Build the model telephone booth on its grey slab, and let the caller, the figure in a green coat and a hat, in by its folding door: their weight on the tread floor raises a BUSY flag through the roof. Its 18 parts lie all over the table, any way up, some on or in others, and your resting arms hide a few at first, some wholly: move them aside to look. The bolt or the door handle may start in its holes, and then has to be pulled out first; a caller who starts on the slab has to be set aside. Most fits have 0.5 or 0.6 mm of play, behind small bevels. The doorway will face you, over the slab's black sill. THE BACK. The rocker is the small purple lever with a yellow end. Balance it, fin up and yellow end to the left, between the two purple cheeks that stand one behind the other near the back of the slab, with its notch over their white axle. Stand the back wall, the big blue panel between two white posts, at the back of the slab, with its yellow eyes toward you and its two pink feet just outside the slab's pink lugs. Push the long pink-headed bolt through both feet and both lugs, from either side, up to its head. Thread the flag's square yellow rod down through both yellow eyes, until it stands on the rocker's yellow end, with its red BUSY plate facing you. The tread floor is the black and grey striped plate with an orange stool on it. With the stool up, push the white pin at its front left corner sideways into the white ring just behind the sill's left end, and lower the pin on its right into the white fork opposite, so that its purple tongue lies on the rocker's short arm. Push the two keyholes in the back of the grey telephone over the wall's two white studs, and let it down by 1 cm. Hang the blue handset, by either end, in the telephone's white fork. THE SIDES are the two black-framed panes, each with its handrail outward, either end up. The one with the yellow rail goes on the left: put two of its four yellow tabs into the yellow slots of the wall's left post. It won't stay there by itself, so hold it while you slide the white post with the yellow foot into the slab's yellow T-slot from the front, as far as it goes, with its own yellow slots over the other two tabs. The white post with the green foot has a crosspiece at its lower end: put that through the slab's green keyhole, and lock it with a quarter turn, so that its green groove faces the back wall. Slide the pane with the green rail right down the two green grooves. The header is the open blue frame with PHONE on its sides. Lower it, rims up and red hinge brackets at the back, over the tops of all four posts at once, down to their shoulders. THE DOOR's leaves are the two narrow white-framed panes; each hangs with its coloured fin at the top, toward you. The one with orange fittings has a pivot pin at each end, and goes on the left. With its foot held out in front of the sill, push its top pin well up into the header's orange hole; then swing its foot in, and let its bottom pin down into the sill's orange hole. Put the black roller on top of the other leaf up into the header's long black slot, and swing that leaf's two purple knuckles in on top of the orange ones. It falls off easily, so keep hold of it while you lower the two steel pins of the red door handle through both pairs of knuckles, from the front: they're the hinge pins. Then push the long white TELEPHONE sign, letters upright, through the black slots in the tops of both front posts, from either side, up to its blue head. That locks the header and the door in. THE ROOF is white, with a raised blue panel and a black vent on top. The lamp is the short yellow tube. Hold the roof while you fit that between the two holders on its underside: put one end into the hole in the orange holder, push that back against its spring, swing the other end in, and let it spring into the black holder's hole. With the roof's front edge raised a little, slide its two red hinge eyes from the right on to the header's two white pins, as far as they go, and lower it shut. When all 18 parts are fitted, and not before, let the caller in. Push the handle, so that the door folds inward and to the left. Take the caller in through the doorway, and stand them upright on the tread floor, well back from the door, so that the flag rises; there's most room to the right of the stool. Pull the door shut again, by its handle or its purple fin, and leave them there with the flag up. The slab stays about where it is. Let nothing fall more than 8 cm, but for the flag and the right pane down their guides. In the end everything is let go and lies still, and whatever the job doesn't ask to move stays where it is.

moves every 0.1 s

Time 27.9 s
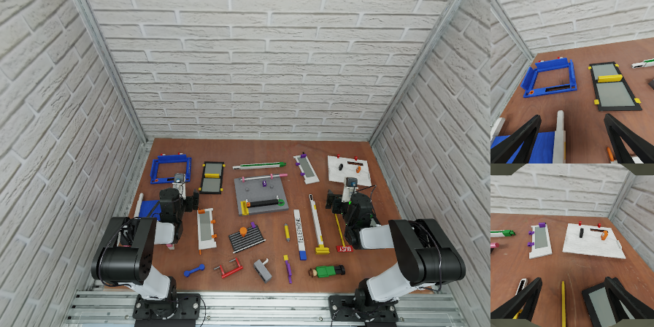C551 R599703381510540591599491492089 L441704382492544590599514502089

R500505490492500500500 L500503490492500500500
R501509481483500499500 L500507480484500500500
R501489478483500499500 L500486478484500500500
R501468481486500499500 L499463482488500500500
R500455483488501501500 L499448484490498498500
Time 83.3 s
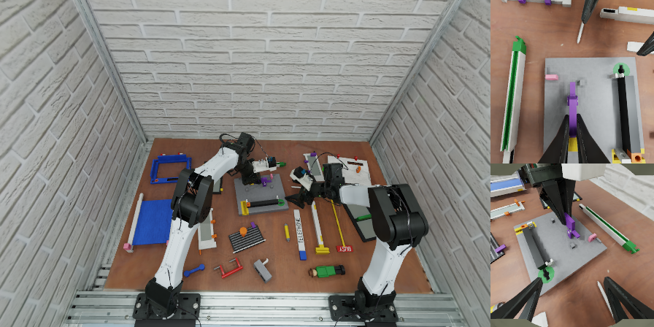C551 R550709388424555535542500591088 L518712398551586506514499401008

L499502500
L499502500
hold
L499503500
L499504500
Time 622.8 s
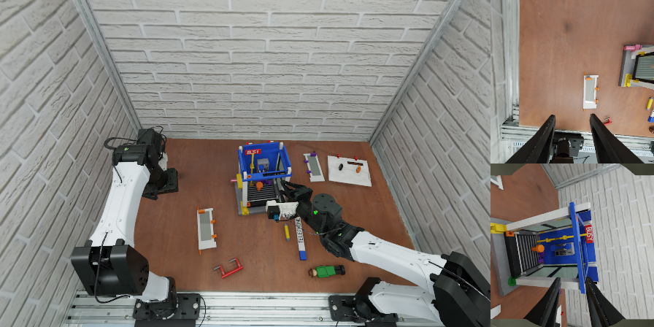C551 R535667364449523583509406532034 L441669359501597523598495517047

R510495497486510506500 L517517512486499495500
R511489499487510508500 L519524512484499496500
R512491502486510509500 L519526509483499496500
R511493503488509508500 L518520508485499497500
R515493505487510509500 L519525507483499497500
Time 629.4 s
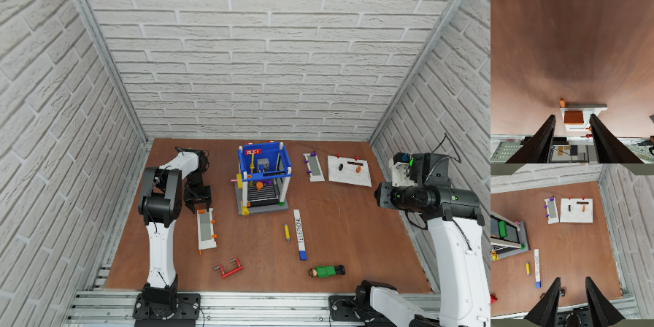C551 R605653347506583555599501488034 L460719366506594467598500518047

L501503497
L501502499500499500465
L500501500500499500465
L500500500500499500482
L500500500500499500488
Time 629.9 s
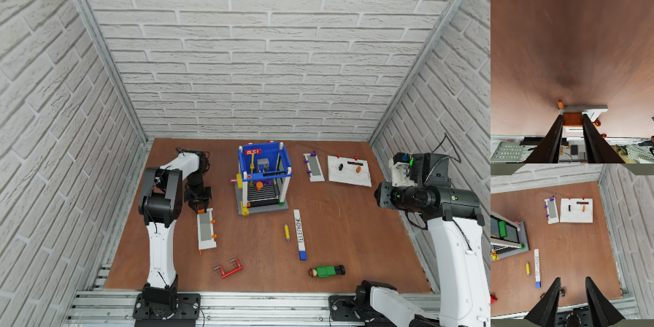C551 R605653347506583555599501488034 L460720365506594467598500518025

L500500500500499500488
L500500500500499500488
hold
hold
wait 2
R500492501504504503500 L499492497498500500490
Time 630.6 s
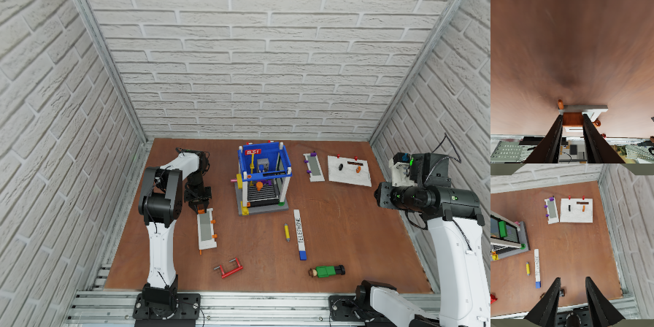C551 R605653347506583555599501488034 L460720365506594467598500519025

R500484502508508506500 L499484493497500501490
R500471504514512509540 L499478494497500501490
R500461504519515511540 L499472495
R502454504522517512534 L500467499500501500490
R503452503523518513514 L500465500502501500490
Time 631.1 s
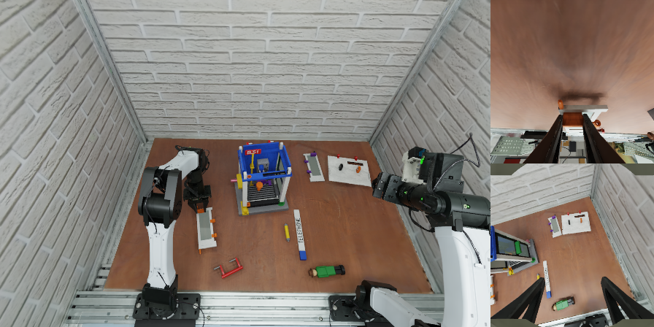C551 R606642348508573568596513475083 L460716365506594465598501520025

R506454503523518514508 L500465500503502501490
R509456503522519514500 L501467500504502501490
R512457502521519514500 L501466500505502503490
R513456502521519514500 L501464500506501504490
R516457500521520514500 L501458499508501505490
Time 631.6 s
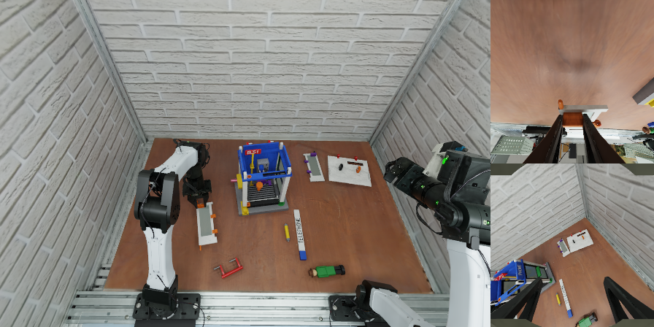C551 R608627349514557581585535461087 L461707366505596472598501520025

R517459498521520513500 L500454499510501506490
R520460496521520513500 L501453497510501507490
R521461494521521512500 L502453496511500508490
R523463491521522512500 L504455495511499509490
R524466489520522511500 L505456493511499510490
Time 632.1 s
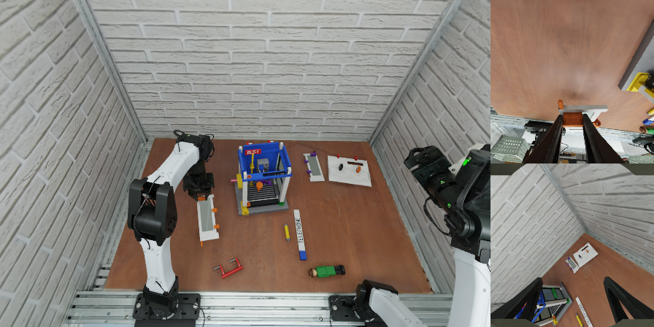C551 R615615347527542587567556452087 L464692365499599485598504520025

R529474483518524509500 L507457493512498510490
R532479479515525507500 L508459492513498510490
R532492472509525503500 L509462491514497510490
R532505469503525500500 L509464492514497510490
R525511476499519499500 L505471495511497508490
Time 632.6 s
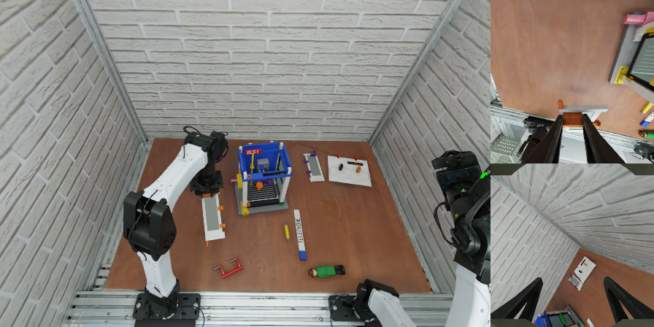C551 R625609337550532580549566443087 L471680361490599499597510521025

R522518473493516496500 L504473496512495508490
R520523468489514493500 L505472496513494509490
R516524470488512493500 L503474497512495508490
R504519482488502491500 L510468493516495508490
R494512496489493490500 L513463491520494508490
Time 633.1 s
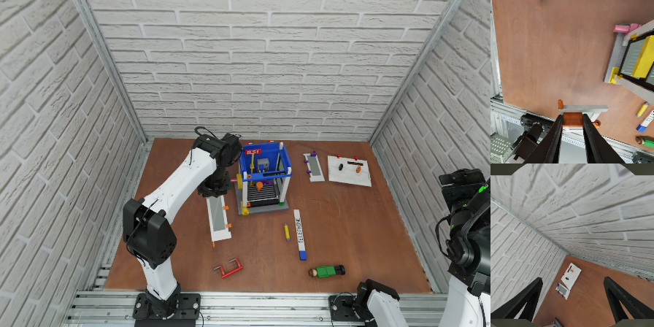C551 R630614328563534570545558432087 L477674357482598510595515527025

R491510503491491491500 L512464491520494507490
R483508510492486492500 L516462491523495505490
R477506516493482493500 L515462492524494503490
R480505514494484495500 L512466495522494503490
R477505516494483494500 L519468500525496501490
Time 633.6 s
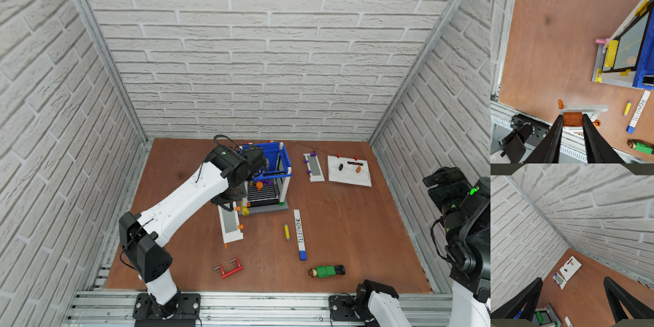C551 R623615332552535578561549438088 L487665350479593531594511532026

R472505519494479493500 L524470506528496499490
R465504521494476493500 L532476511531497499490
R466504520494476492500 L538481515533498497490
R473503516496481493500 L528486517528497498490
R474502512497483493500 L528493519527497499490
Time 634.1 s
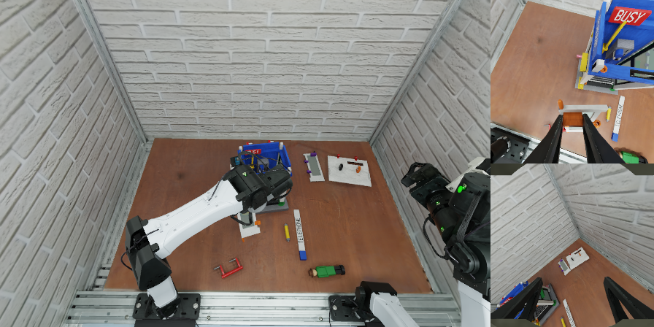C551 R613616338533537587578542453088 L500662349482583553595501531026

R472500511498482493500 L532496520527498499490
R473500511498483494500 L532500519526499500490
R471500510498482493500 L535510519524501502490
R466499511498479493500 L534517521524501504490
R471499508499482494500 L526512520520500504490
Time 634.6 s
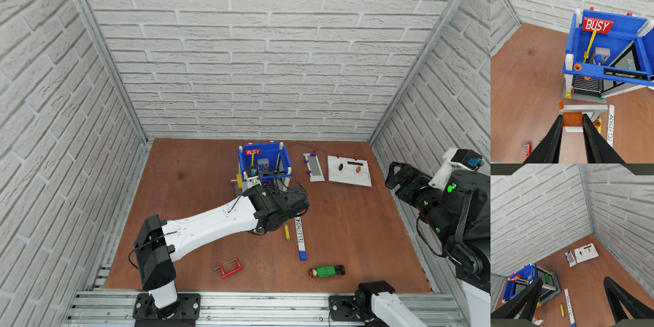C551 R601617341514538592590534473088 L512668352482568571596495528026

R469498506499481493500 L520514520518499505490
R464498505500478492500 L513514521516499506490
R456498503500474491500 L506516520514499508490
R455499502500474491500 L504518518511499510490
R454499499501474491500 L502513517509500509490
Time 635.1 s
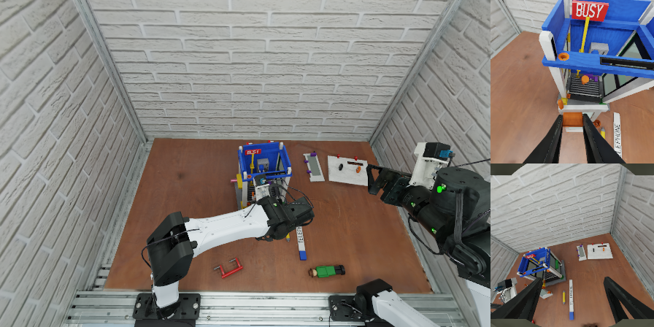C551 R587617342490539592597526499088 L515678355479560577596498528026

R455499497502474491500 L501508516507500508490
R455498493503474491500 L500502516507501507490
R456497491503474492500 L500498517506501507490
R457497490504474492500 L496497521506500506490
R459496489504475493500 L492497524505498506490
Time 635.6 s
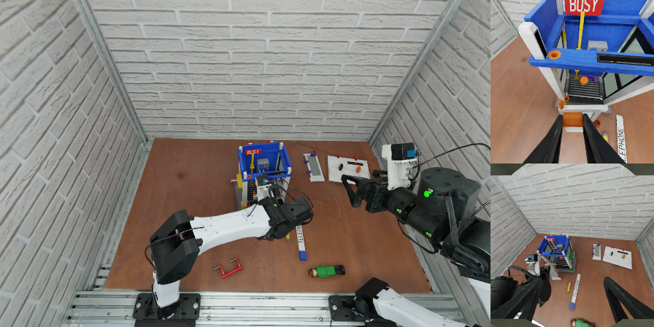C551 R571617339465541584594516531088 L515680358479558578596500526026

R463497487504478494500 L493497520505498506490
R466496487504479495500 L496497514505499506490
R470496487504482496500 L499497510505500505490
R472495487505483496500 L500497508505500505490
R472496486505483497500 L499497508505499505490
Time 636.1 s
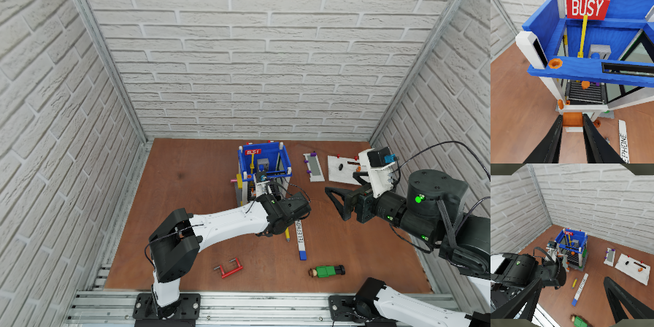C551 R560617334448542574584509554088 L514680361478558579596501527026

R474496486505483497500 L499497508505499505490
R475495485505483497500 L499497507504499504490
R474496484505483497500 L500495506503500503490
R474496482505483498500 L500494504
R475496482505483498500 L500495503
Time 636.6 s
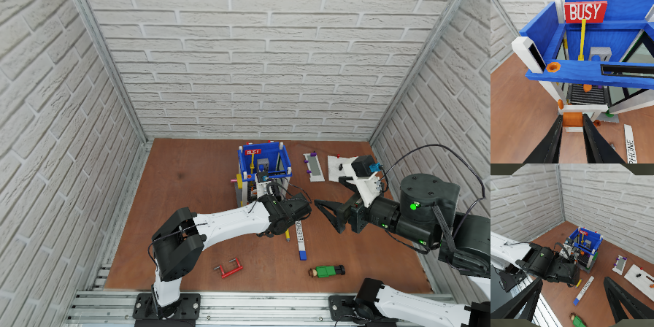C551 R551617328436542564572502570088 L514680362475554580596505527026

R477495481505483498500 L501496502
R477495481505483498500 L502497501
R477495480504483499500 L501498500
R480496481503485500500
R483496483503487501500
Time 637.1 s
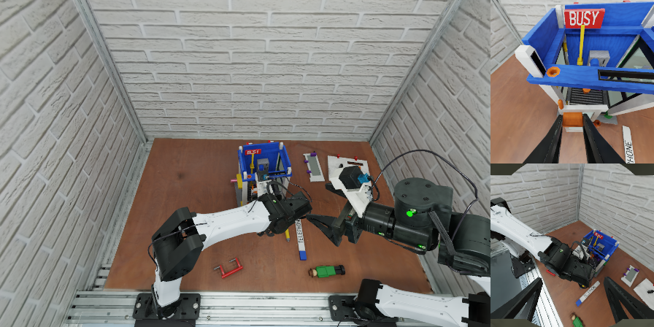C551 R545617322427543554559498581088 L514679363475553581596504527026

R486496485503489501500
R487496487502491502500
R489496488502492502500
R489496489501492502500
R490497490501493502500
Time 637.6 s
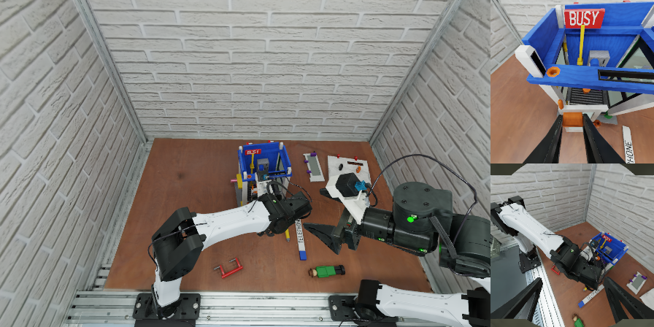C551 R542617317422543547550497586088 L514679363475553581596504527026

R489497490501493502500
R490497491501493502500
R492497494501495502500
R494497497501496502500
R494498497501497501500
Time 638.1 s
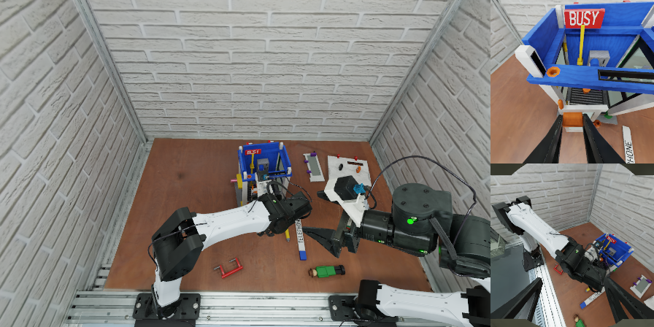C551 R540617315421542544547498588088 L514679363475553581596504527026

R494498498501497501500
R495497498502498501500
R496497498501498502500
R497498498
hold
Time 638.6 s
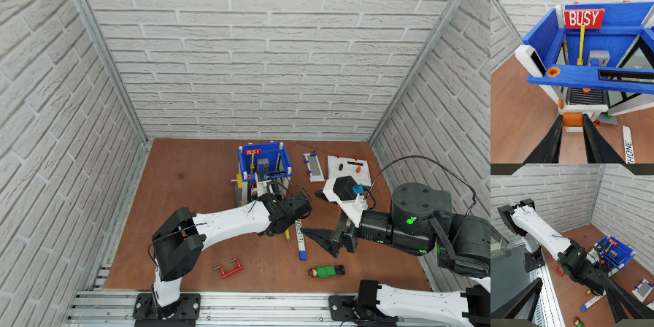C551 R539615315419541542545497589088 L514679363475553581596504527026

hold
R501503500
R501503500
R501501500
R501500500
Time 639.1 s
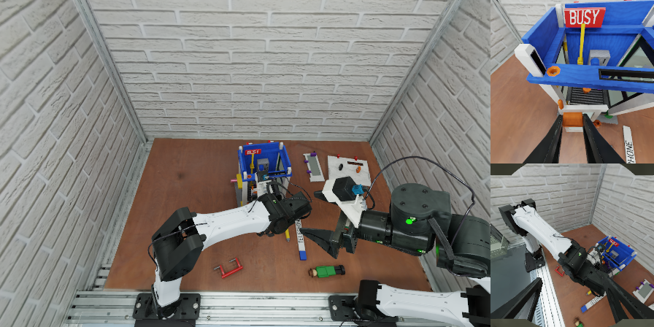C551 R539616314419541542545497589088 L514679363475554581596504527026

hold
R496501491500495500500
R490501481499490500500
R486503472498485501500
R484504469497484501500
R483507469496483501500
R483507468496483501500
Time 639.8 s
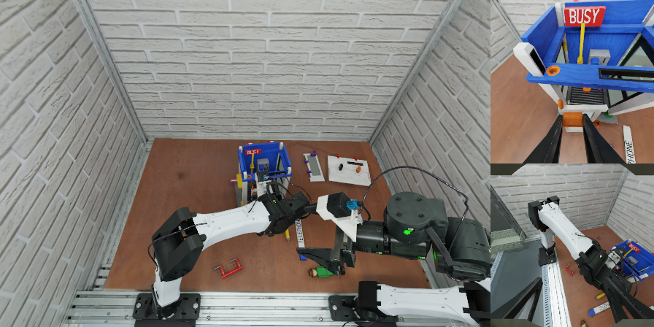C551 R534617306413541527529500596088 L514679363475554580596504527026

R483510469497482500500
R482512468498480499500
R482515467499479498500
R482517465500477497500
R483521462500476496500
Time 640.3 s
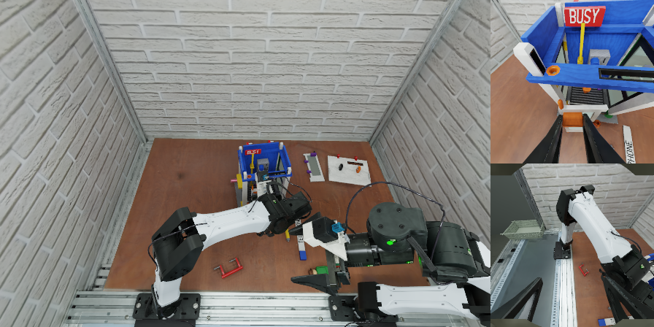C551 R528624293410544502503502600088 L514679363475554580596504527026

R484524460500475496500
R489518469499481497500
R492519469500482496500
R493521468500482495500
R495519473500485495500
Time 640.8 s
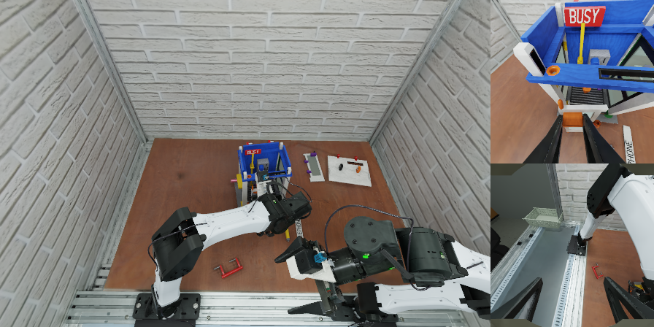C551 R524632281415550480479503598088 L514679363475554580596504527026

R496527480500490492500
R497534484501494490500
R497541484501496487500
R498544494501502486500
R498544504501508486500
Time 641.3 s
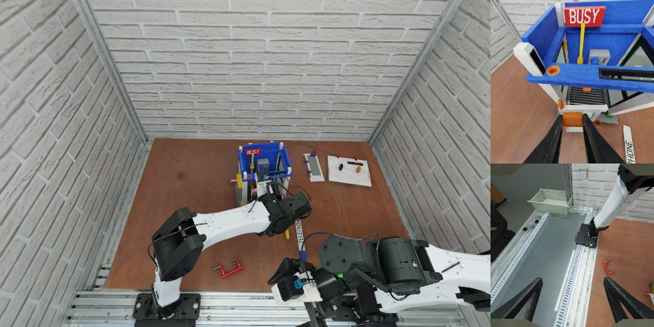C551 R522646275425561474471506596088 L514679363475554580596504527026

R499546510500511485500
R500547512500514485500
R500546513499515485500
R501544513499516486500
R499544505496518488500
